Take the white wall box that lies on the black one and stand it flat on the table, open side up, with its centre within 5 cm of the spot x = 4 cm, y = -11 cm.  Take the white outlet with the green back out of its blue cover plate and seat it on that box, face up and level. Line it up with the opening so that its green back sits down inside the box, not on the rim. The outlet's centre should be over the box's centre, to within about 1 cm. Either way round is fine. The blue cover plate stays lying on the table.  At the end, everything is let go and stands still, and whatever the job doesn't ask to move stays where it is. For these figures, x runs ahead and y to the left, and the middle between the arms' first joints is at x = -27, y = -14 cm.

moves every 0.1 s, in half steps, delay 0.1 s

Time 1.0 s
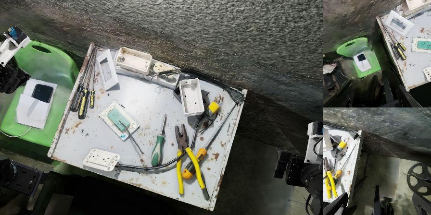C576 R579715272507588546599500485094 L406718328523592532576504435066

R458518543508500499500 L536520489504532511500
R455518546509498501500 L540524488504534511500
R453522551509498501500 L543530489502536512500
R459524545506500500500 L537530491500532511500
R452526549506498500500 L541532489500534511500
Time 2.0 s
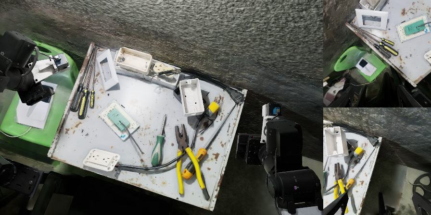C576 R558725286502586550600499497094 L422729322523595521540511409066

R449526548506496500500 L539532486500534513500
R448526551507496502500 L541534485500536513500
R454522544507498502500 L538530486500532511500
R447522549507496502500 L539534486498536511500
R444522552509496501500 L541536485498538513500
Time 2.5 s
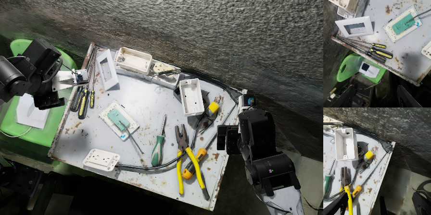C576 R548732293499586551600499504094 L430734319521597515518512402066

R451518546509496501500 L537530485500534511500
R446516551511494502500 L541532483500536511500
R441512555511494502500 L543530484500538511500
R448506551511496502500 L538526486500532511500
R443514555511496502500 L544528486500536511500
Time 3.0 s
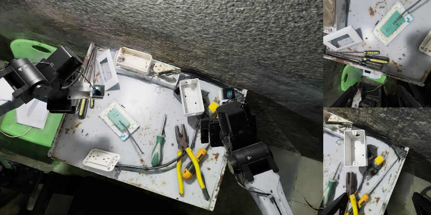C576 R537739299496586551599498510094 L438742315517598509494510401066

R442516557511496502500 L551524488502540510500
R454506551512498504500 L542512491502532506500
R456510550510498505500 L545520488501536508500
R458514549510498505500 L548524485500540511500
R458516549510498503500 L559530481498548513500
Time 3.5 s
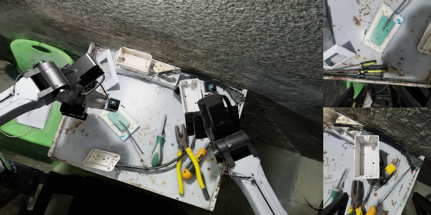C576 R529745306494586551599498514094 L446748312512599504473507404066

R461520544510498503500 L561538476497552516500
R472512534510500503500 L557540475497552516500
R481502530510502503500 L555538476499552515500
R487494524510504503500 L546540479498546513500
R490494520507504502500 L534540483498538513500
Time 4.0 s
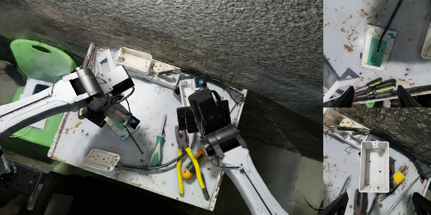C576 R524749310493585553599498516094 L459756308505600501444503417066

R491494516505504502500 L523536487498528511500
R493494515505502502500 L516530492498520507500
R492494513 L512526493499516504500
R492492513505502502500 L509522495499512504500
R492494513 L506524494499510504500
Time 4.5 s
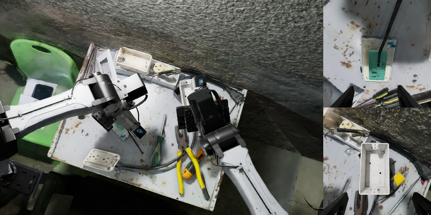C576 R524749311493584553599499516094 L464763307501600500432500426066

R495494510 L501524491498508505500
R498498505 L499526492498506505500
L494528489498504507500
L491532488496504508500
L491528488496504508500
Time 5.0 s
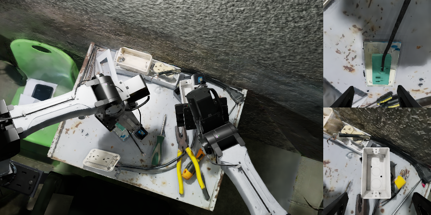C576 R523749313492583555599499515094 L465765307502600501430502428066

L492522490496502508500
L492516490496502508500
L490514491496502508500
L490514489496502508500
L490514489496502508500
L490512491496502508500
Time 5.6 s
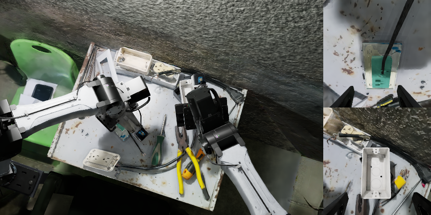C576 R523749313492583555599499515094 L466767307502600501430502428066

L491508493496502508500
L492504495
L495498498
L497496499
L500494500
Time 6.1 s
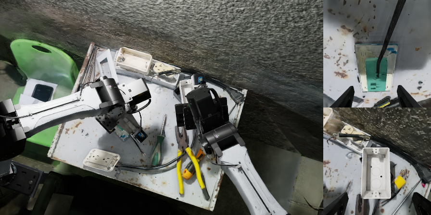C576 R523749313492583555599499515094 L464769306498600499430497429066

L503494501
L503494501
L503494503
L505496502
L505496502
L505496502
L505496502
L503496501
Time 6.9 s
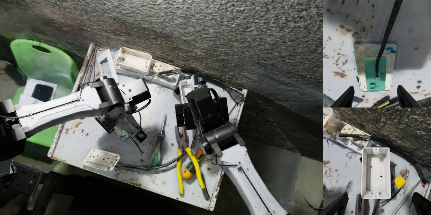C576 R523749313492583555599499515094 L464769305497600499429497429066

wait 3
R498506505 L500504500
R494512513 L498508501
R488526526 L496518501
R483534536 L494528500
R484540538 L491536499
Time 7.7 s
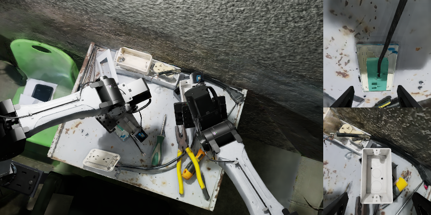C576 R522751314493584554599499515094 L465768306498600499429498429066

R487536534 L492536501
R492522526 L496530501
R494514524507500502500 L496528501
R496510523507500502500 L494528502
R499512520 L492528501
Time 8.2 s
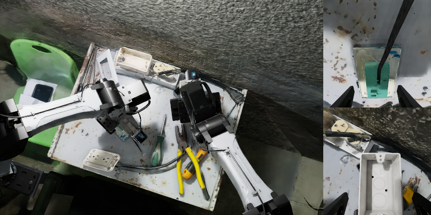C576 R520759319493584554599499515094 L464772306499600499429499429066

R499516515 L492528501
R503516514 L491528499
R502514512 L489530500
R504516511 L489530498
R504516511 L489530498
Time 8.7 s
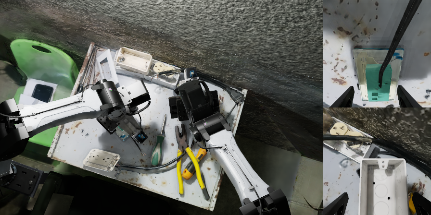C576 R519762321493583555599499515094 L465774306500600500429500429066

R505512509 L489528500
R504508505 L489524500
R504504505 L489524498
R506502504 L489522498
R506504504 L489522498
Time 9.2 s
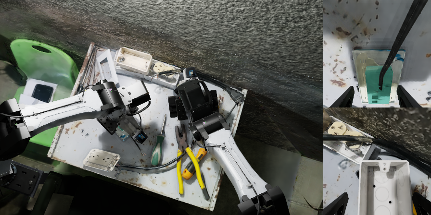C576 R519764322493583555599499515094 L465775306500600500429500430066

R505504502 L489518500
R504504501 L494510500
R504504501 L498504501
R504506499
R506506498
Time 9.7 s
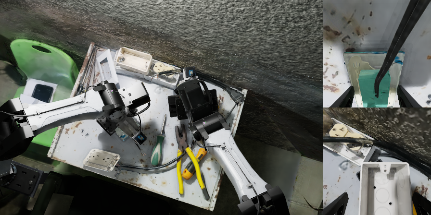C576 R518763323492583556599499515094 L464777305498600499429498430066

R504506499
R503506497
R503506497
R501504496
hold
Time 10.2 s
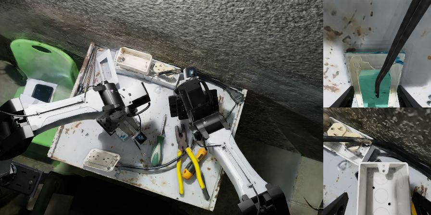C576 R519764323492583556599499515094 L464777305498600499429498430066

hold
hold
R499500498498500501460 L498500501500500500460
R500500500500500500460 L498500501500500500460
R500500500500500500460 L500500500500500500460
R500500500500500500460 L500498500500500500465
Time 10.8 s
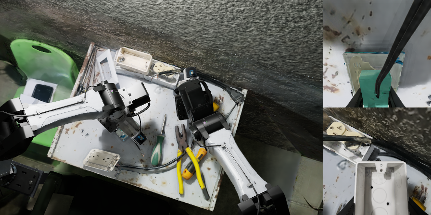C576 R519764323493583555599499515059 L464777305498600499429498430036

R499500498498500501460 L500498500500500500465
R500500500500500500460 L500498500500500500465
L500494500
L502492499
R499498498 L503478501
R499496498 L503464501
R499488498 L498438501501496496490
R499482496 L497416503501494491490
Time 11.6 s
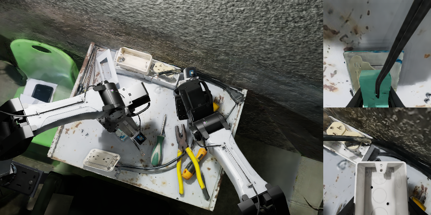C576 R519764323493583555599499515059 L463776305497600498429496430036

R497472492 L484398504499482485490
R496460489 L477380508499470475490
R487452481500506500490 L469378507497460469490
R481442477500512500490 L460388502495454468490
R465442474503522501490 L454406491489454470490
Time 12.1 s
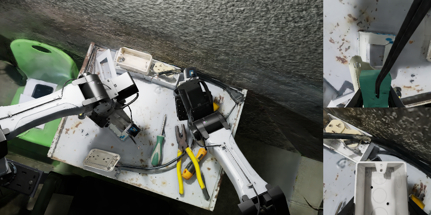C576 R519764321494584554599498514059 L459761307506600499438503421036

R454442474505530502490 L455416487487454471490
R451446477510538503490 L456420484488454468490
R453458481510544503490 L457418481488454466490
R454478491507544502490 L464422483487454464490
R454500497504540499490 L472424487487454464490
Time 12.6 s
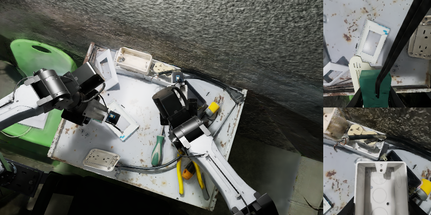C576 R507757316501583555600498500059 L447747305522598498463506407036

R455514504501536497490 L488436491485456465490
R453518504501532497490 L503442497483456464490
R453516506504528499490 L513444500480458463490
R456514507504524499490 L518442504479458461490
R470518505503520497490 L520438508481458458490
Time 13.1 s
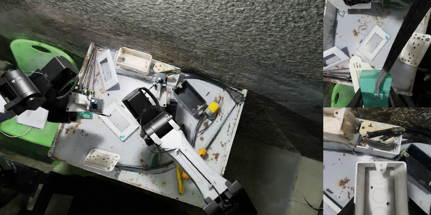C576 R495763317510584554599498484059 L443739305537593498491501400036

R482522504505516496490 L522434507481460458490
R498526501505512496490 L520430508480460456490
R503522501505510496490 L520430508482464457490
R501514504506508498490 L518440504487474464490
R499510504506506498490 L518442504490478467490
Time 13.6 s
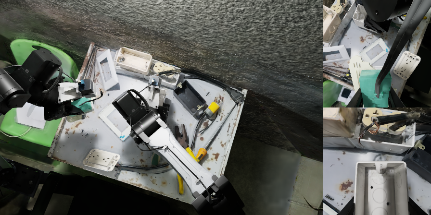C576 R491769318514584553598497479059 L443732306553585498515489402036

R499508503506504498490 L518448504491482469490
R501504502506504498490 L515448505492482471490
R501504502506504498490 L513448506494484470490
R499500503506504498490 L514450503497488474490
R499498503506504498490 L512450504497490474490
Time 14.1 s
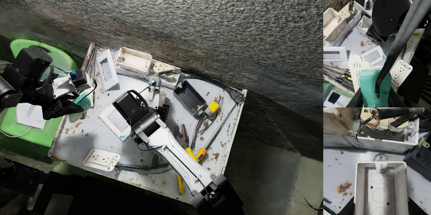C576 R491771318514584553598498478059 L444728307560580499525479406036

R501498502506504498490 L512450504497490474490
R501498502505504496490 L512454504500490477490
R500498500505504496490 L511460502503494480490
R500498500505504496490 L513462502504498482490
L513466502505500483490
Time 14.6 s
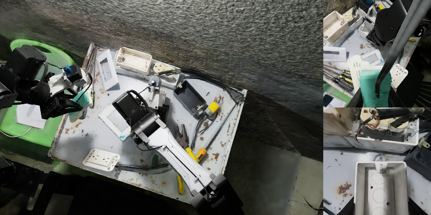C576 R491772318515583553597497477059 L444725307565576499530474408036

R501496502 L512466504505500485490
R503496503 L512466504507500485490
R503498503 L510470505506500487490
L508476504507500489490
L503486503504500494490
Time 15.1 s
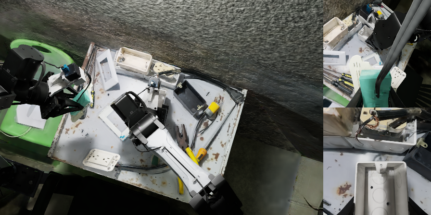C576 R491771318516582554597496476059 L445722307568573500528474408036

L503492503
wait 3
R498502501
R498506501
R497510499
R500512500
R501516497
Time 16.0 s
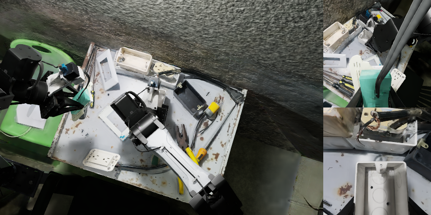C576 R491771318516582555597497476059 L446721307570571501528474407036

R503520497
R503522497
R501520497 L498504501
R501520497 L498504501
R501520496 L498504501
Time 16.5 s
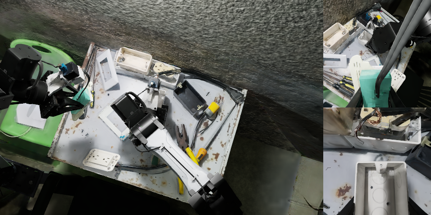C576 R491773319516582555597497476059 L446721308570571501528474407036

R503520497
R503520497
R503522497
R504526494
R500500500500500500490
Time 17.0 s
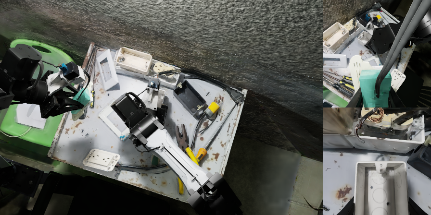C576 R490774319515581556597498476059 L446721308570571501528474407036

hold
hold
hold
R500502500500500500537
R500500500500500500537
R500502500500500500530
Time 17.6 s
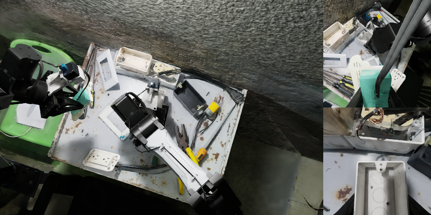C576 R490774319515581556597498476079 L445721308570571501528474408036

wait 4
R500494500 L505502502497498497490
R499486498 L510502505496496495490
R502464495 L522504513492490490490
R504442492499500503500 L534506517488486485490
R506418487501496515500 L547510525482482479490
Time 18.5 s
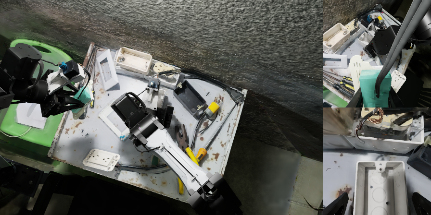C576 R491774319516581556597498476094 L446721309571570503530473408036

R509400484504492524500 L559508528477480472490
R509386478506486540500 L565504527473478467490
R507378485510484552500 L567498527472478463490
R498382490513480559500 L568492522471480460490
R490392491514478561500 L568488518470482458490
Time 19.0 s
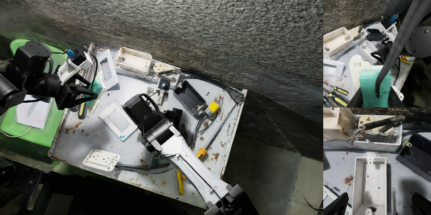C576 R495762314502583556597512478094 L454725315578562505539457419036

R481402488514474563500 L566486512470484458490
R476404485514472563500 L565482508468486458490
R473400484514472563500 L559480504468488458490
R470394483517472564500 L555478499468490458490
R470392481517472566500 L549478495466494459490
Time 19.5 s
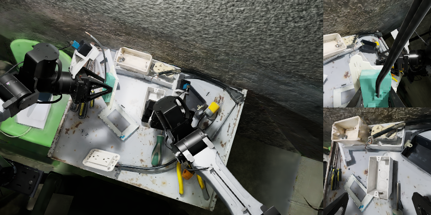C576 R497751311471577557589543486094 L463726319588546506539435435036

R469394479517472566500 L547476489465496457490
R467396480517474566500 L541474485464500458490
R463396479517474566500 L537474480464502460490
R460398478518472568500 L532470476464504460490
R460396478520472567500 L527470469465506462490
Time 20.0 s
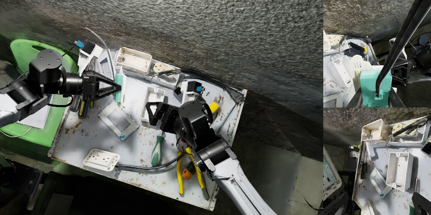C576 R496742308443560556570571496094 L470727319596529503527415455036

R460398478520474567500 L521470463465508462490
R458396479522474567500 L515470460466510464490
R454396478524474568500 L512470462469512467490
R455398480524474566500 L509468465475512471490
R465412485523478551500 L506470470483510476490
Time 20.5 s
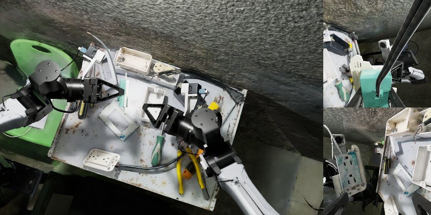C576 R490735306421534552542591503094 L472726315599513497511404476036

R468430488520480544500 L503474473489508483490
R474446488515482537500 L503480478493508488490
R474456486514482533500 L503488478494508489490
R475460484513482531500 L501494478495506491490
R481462483513486525500 L501498480497506492490
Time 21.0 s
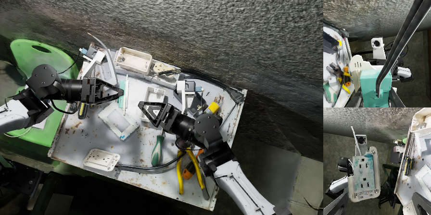C576 R486729306414514549521597510094 L473722313600505494504402482036

R483462483513486523500 L502498482498504494490
R481464483513486525500 L503498484501504496490
R481468483513486519500 L503498484
R484474480511488513500 L501500485
R488470479512490509500 L502500489
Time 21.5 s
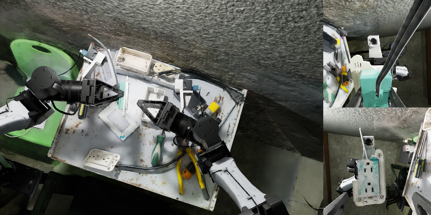C576 R483728307411501546507599512094 L473722312600503493502401483036

R491470480513490506500 L500498494
R493474481510490505500
R493478481510492503500
R494482483508492504500
R495486487505494502500
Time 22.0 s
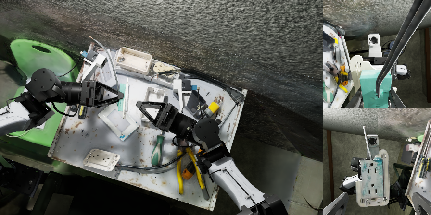C576 R483726306410498544505599515094 L473722311600502493500401483036

R499488492
R501492496
R501494497
R502494499
R502492499
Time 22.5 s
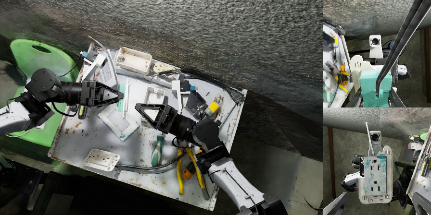C576 R482725305409496542504599516094 L473722311600502492500401483036

R503492501
R502492499
R503494501
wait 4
R494500500
R485496499
R475494501
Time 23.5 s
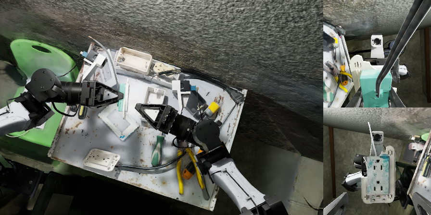C576 R482724304409496541503599517094 L473722311600502492500401483036

R468490499
R474488505
R478492510
R481498513
R478500514
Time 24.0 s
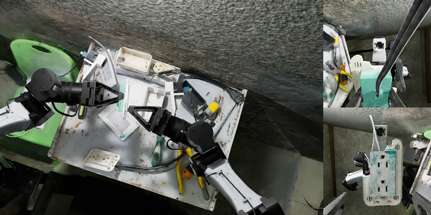C576 R478722303409496540503599517094 L473722311600502492501401483036

R479504512
R479512514
R479522514
R478526516
R480526516
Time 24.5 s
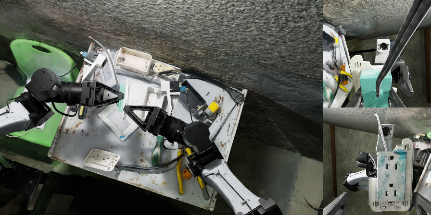C576 R475720303409494540502598518094 L473722311600502492501401483036

R486526516
R490522514
R490522514
R490522514
R490522514
R493520511
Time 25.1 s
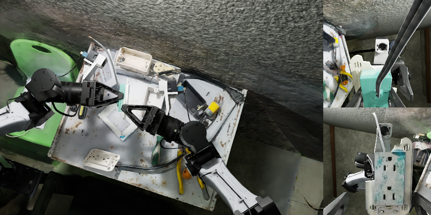C576 R474721304409495541502598518094 L473722311600502492501401483036

R496514506
R499504503
hold
hold
hold
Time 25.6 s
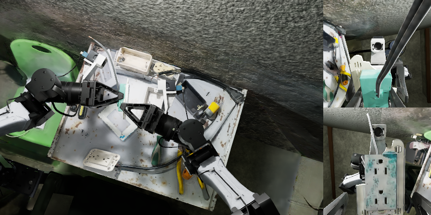C576 R473723305409496542503599516094 L473722311600502492501401483036

hold
R500500500502500499460
R500500500502500499460
R499500498500500500460
R499498498500500500460
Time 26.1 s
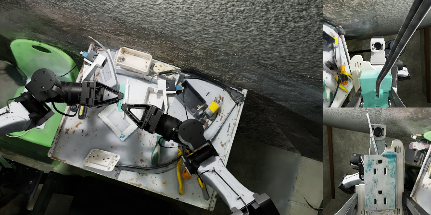C576 R473724305409496542504599517062 L473722311600502492500401483036

R500500500500500500460
R500500500500500500460
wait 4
L500500500500500500519
L500500500500500500519
L500500500500500500518
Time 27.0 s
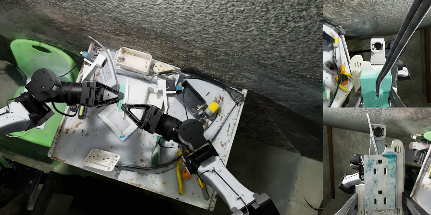C576 R473724305409497542504599517062 L473722311600502492500401483045

hold
R500496500
R500496500
R506496498 L490500502
R510496498 L477500502
R518498498501500496490 L451498507
R529500498498502490490 L429494511
R530504495496504478490 L415490518
